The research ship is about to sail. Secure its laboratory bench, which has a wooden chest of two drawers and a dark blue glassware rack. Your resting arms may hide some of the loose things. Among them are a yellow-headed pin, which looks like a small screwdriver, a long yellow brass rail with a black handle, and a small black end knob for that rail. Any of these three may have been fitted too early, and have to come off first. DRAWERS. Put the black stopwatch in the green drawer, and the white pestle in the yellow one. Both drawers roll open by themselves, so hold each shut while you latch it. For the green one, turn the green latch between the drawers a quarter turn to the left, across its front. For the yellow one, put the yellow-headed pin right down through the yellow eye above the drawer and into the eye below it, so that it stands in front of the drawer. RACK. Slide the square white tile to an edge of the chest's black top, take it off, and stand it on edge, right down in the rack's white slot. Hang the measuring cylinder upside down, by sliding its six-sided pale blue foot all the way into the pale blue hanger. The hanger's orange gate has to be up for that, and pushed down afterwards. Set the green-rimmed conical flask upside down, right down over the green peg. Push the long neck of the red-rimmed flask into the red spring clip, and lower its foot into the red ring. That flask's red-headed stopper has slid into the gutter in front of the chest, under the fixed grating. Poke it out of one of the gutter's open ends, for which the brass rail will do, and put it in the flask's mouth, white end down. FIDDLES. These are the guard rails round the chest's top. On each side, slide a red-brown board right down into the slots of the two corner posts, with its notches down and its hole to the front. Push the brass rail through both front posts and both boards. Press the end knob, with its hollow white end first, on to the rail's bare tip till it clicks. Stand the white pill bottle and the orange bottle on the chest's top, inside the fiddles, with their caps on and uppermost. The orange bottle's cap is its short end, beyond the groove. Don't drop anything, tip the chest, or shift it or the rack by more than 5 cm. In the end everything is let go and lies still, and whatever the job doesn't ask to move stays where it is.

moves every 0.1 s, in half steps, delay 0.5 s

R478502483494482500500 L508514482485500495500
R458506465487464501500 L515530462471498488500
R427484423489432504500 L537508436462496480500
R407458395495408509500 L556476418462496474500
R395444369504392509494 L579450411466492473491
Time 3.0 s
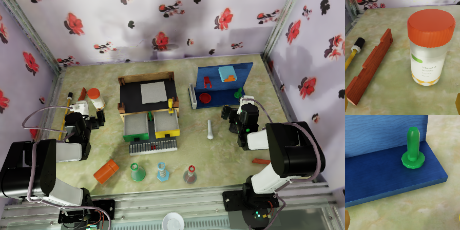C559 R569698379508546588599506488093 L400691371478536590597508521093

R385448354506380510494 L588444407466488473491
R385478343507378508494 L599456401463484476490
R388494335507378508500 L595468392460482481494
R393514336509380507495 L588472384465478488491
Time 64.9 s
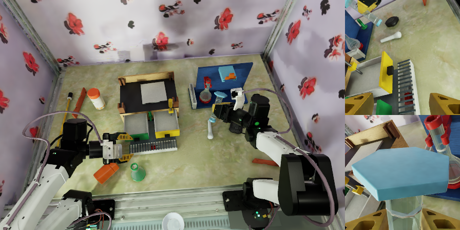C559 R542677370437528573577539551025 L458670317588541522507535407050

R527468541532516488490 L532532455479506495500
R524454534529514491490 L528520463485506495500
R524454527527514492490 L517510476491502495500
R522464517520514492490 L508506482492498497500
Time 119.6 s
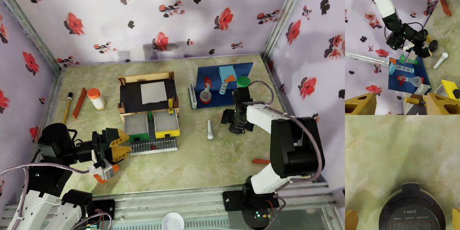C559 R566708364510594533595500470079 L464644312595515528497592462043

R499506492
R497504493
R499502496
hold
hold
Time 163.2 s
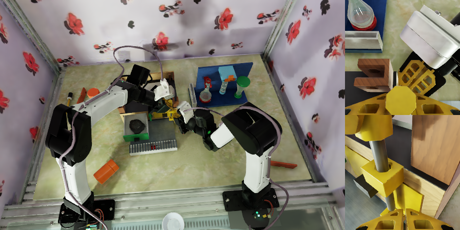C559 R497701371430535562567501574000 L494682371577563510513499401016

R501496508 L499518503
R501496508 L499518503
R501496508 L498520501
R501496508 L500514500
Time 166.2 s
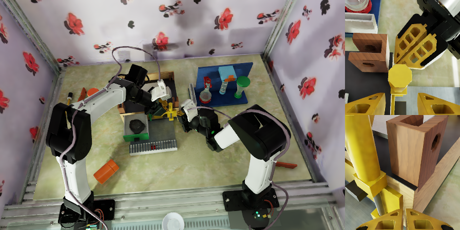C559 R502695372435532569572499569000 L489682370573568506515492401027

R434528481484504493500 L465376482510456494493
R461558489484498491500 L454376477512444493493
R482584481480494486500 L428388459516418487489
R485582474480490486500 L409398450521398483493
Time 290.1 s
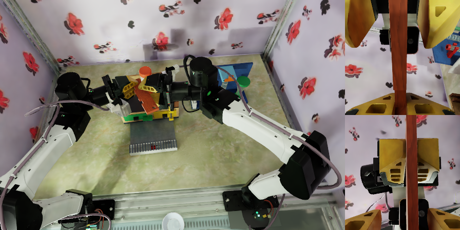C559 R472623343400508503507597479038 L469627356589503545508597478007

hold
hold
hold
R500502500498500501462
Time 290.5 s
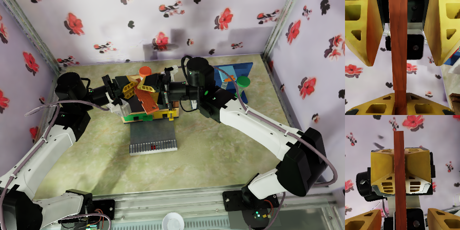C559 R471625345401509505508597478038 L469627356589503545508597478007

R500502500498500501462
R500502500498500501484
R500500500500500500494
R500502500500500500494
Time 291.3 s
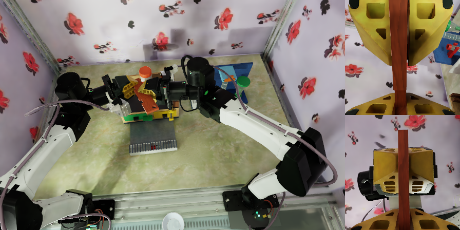C559 R471625345400508505507598479007 L469627356589503545508597478007

hold
L500502500498500501518
L500502500498500501518
L500500500500500500515
hold
L500494500
L500494500
L500494500
L500494500
R499504498 L500494500
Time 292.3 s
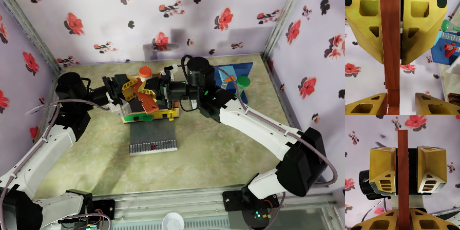C559 R470624345400508505507598480007 L469628356589504545507597476024

L500494500
L500494500
L500496500
L500496500
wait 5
R502508499 L493502492498502501500
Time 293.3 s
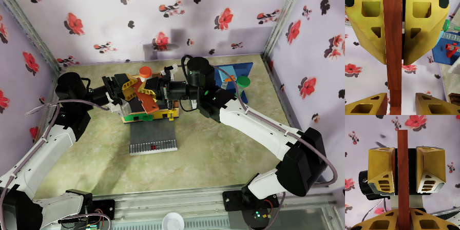C559 R470624345400508505507598480007 L469627356589503545508597477024

R502514499499500496494 L486504486496504501500
R510534509503500481494 L468506474494506502500
R518550519509502468494 L450508461493506503500
R536572544520504443494 L435516450481500501500
R555588569530506422494 L426518449474492499500
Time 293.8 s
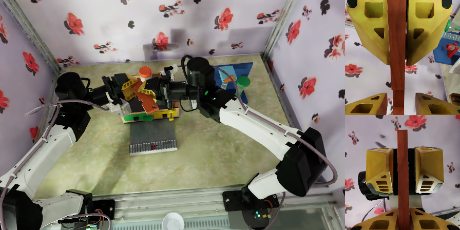C559 R471625345400508505507598479007 L469627356589503545508597478024

R571600603537514404494 L416538449454472497500
R584610615543514391494 L408566452431456495500
R589608622545516386494 L401586451414442493505
R595602626548518382494 L392594454404430490505
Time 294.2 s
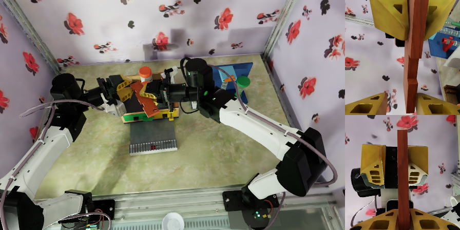C559 R471629345401515504514598484007 L463629357588506548508596474024

R595594628551518383494 L387596454401424489505
R597584632552520385494 L387586452406422490500
R588576631551522390494 L388572449411420492500
R580568632551522394494 L389566447415420492500
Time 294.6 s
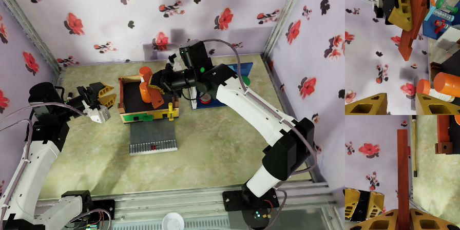C559 R479638364419554522556583504007 L446633351575516564516589458026

R559568608542518415494 L387570448415418492505
R542568586532514434494 L386576450415416491505
R527556552518510459494 L388580449415416491505
R512546532509506479494 L388582449417416492500
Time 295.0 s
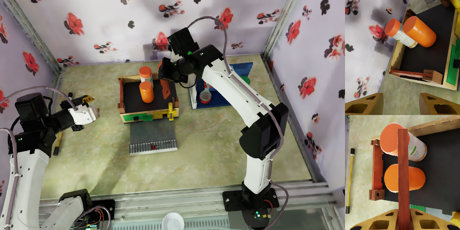C559 R487648383451576544587548515007 L429646348551543575538567436031

R508538514502504488494 L389582447417414492500
R505530507499504492494 L391574446422414494500
R503520507500504496494 L393574447422414494500
R503516507500504496494 L395578445421414495500
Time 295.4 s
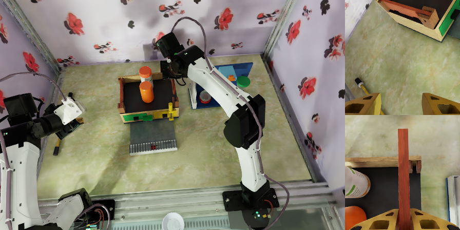C559 R495659398487578561599505514007 L408658344518574565569537438036

R501516508500504496494 L397580450423418496500
R503514507500504496494 L399580456426422497500
R503514507500504496494 L419580463440438496500
R500514506 L436582467454452497500
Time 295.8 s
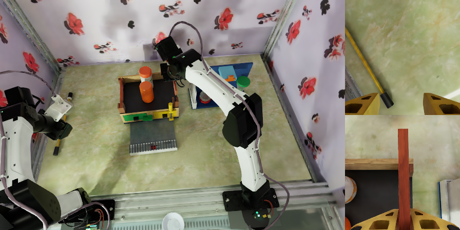C559 R496663399489578561599502514007 L392672340502593537589516457037

R500514504 L473560465470472495500
R499508503 L494538472481486495500
L503514481490492495500
L507508480491496495500
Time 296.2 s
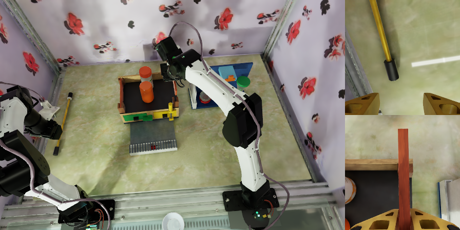C559 R496663399490578562599502514007 L374688337496600500600504492037

R501496502 L510506477491496493500
L512506476489496494500
L513504478489496494500
L513504478489496494500
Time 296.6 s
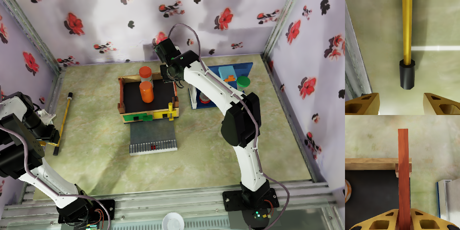C559 R496665400492579561599500513007 L368699334498599486600502505037

L513504478491498493500
L511504479491498493500
L511502483491498493500
L506500489494500496500
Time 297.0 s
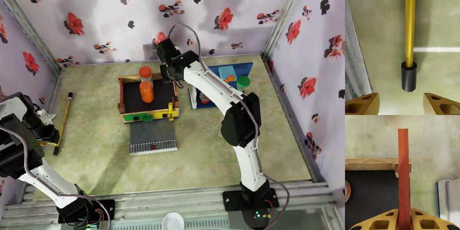C559 R496665400492579561599499513007 L367699335498599487600503506037

L505498496
L500496500
L499496503
L499496503
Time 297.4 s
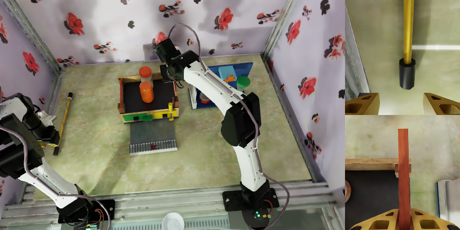C559 R496665400492579561599499513007 L368700332500599484600501507037

L499496503
L499496503
L499496503
L499496503
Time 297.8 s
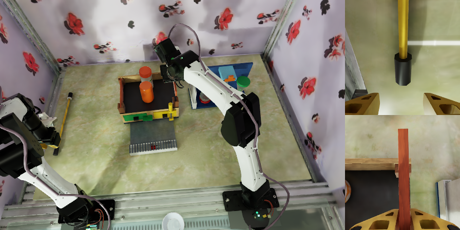C559 R496665400492579561599499513007 L369700331502598482600500508037

L499496503
L499496503
L499496503
L499496503
L499496503
L499496503
L499496503
R498504501 L499496503
R498510501503500501494 L499496503
R498516501 L499496503
R501524497 L499496503
R504522494 L499498503
R505518491 L499498503
R505516491 L498498501
R506516489 L499498503
R508506488 L499498503
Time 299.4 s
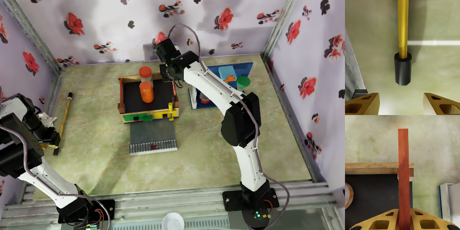C559 R495665401491577563599501513007 L369700331502598482600500508037

R507498491
R508496488
R508496488
R508494488
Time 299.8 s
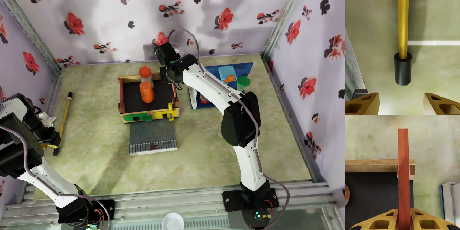C559 R495670401492578562599500513007 L369700331502598482600500508037

R508488488
R506480493
R505480496
R501486497
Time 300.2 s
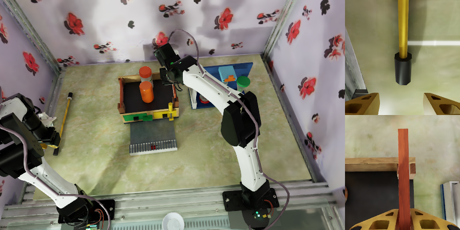C559 R495670401492578562599500513007 L369700331501598482600500508037

hold
R498512501
R499518503
R499522503
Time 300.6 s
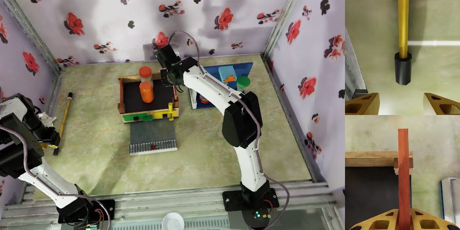C559 R496670400492578562599500513007 L369700331501598482600500508037

R499526503
R500524500497500499494
R499522498
R499516498498500501494
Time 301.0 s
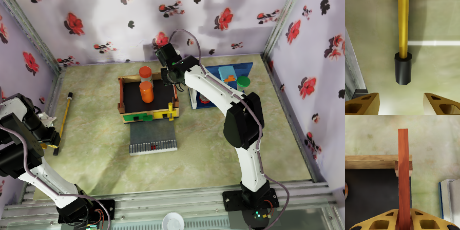C559 R496669399491577563599501513007 L369700331501598482600500508037

R499516496496500501494
R500516494496500500494
R500514496
R502518493494500500494
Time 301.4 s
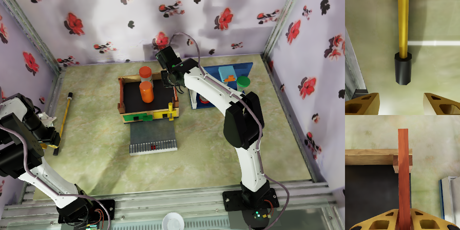C559 R496672399492578562599500513007 L369700331501598482600500508037

R501522491493500498494
R501522491493500498494
R503520490493498498494
R503518490493498498494
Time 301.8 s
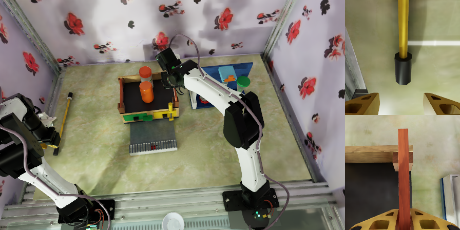C559 R496674399492578562599500512007 L369700331501598482600500508037

R503518490493498498494
R503516490492498497494
R502514488492498497494
R503514490492498497494
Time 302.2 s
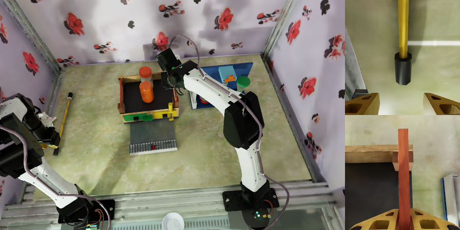C559 R496674399492578562599501512007 L369700331501598482600500508037

R503514490493498498494
R503514490493498498494
R503518490490498497494
R503520492490500497494
R504522494490500497494
R506526493488500498494
R506530498486500497494
R504536499486500497494
R499538498484498498494
R498544501483498496494
R499550503481498495494
R499552503483498494494
R499556503481498495494
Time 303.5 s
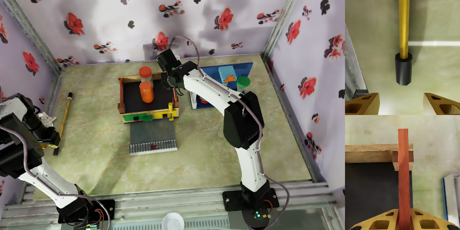C559 R496675399492578562599501512007 L369700332501598482600500508037

R500558504481498495494
R499556503483500494494
R500556504483500496494
R500554504483500496494
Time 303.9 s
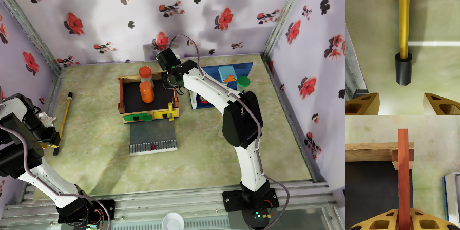C559 R496675399492580559599501512007 L369700332501598482600500508037

R500556504486500497494
R500558504486500497494
R500554504488500496494
R501552504488500496494
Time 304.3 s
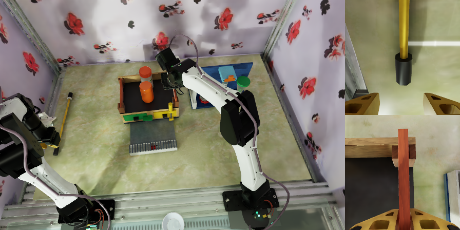C559 R496678399492582556599501512007 L369700332501598482600500508037

R501550504490500495494
R500548504490500495494
R499548503490500495494
R501548502490500495494
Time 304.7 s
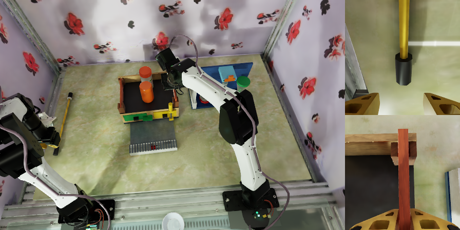C559 R496679399492584554599501513007 L369700332501598482600500508037

R501540504492500497494
R500520504
hold
hold
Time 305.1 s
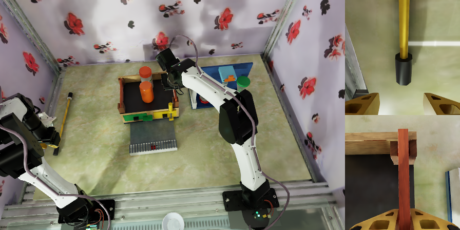C559 R496681399492584553599501513007 L369700332501598482600500508037

hold
L497506503503500501500
L494514507505502502500
L493530505505504502500
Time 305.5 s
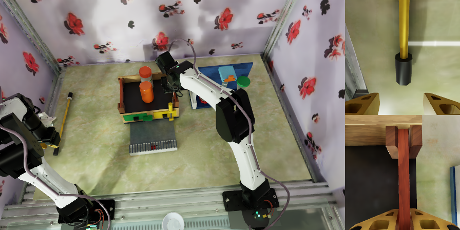C559 R496686399494586550599500513007 L369700332501598482600500508037

L498542501505504502500
L505544491
L509544486
L508538486
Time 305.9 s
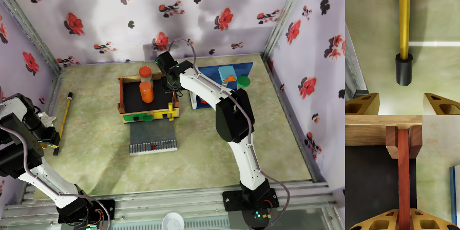C559 R496686399494586550599500513007 L368700332501599483600501508037

L507536484496502495500
L509536484494502496500
L508534482493502494500
L512536476491502493500
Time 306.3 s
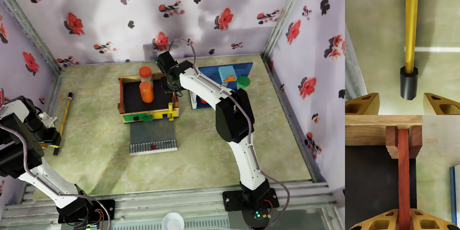C559 R496686399494586550599500513007 L367703333498599486600503507037

L517538472490502491500
L516538470488502492500
L515534473490502491500
L512530476491502493500
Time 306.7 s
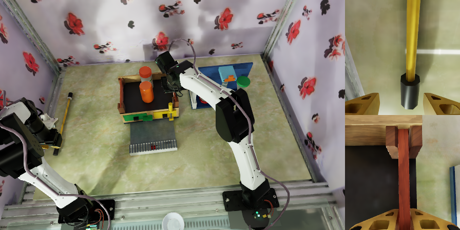C559 R496686399494586550599500513007 L367706334497599488600504507037

L511528479491502493500
L513528478491502493500
L513528478491502493500
L511524479491502493500
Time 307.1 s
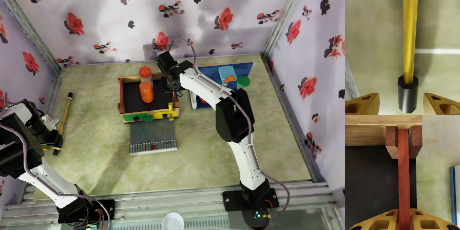C559 R496686399494586550599500513007 L368707333498599487600503507037

L506518487493500494500
L502512493
L503506497
hold
